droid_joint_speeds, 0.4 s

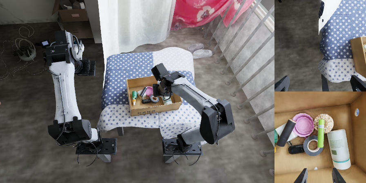R joints 29 79 59 -52 9 25, 270 -112 125, 33 1 -94, 4 -100 1, 40. L joints 13 77 97 -84 6 11, 272 274 308, 45 0 -89, 0 -100 0, 95. Camera -198 34 901, 52 -2 -85, 1 -100 2

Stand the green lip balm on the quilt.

[-0.01, -0.02, 0.00, 0.00, 0.00, 0.00, 0.59, 0.00, 0.00, 0.00, 0.00, 0.00, 0.00, 0.00]
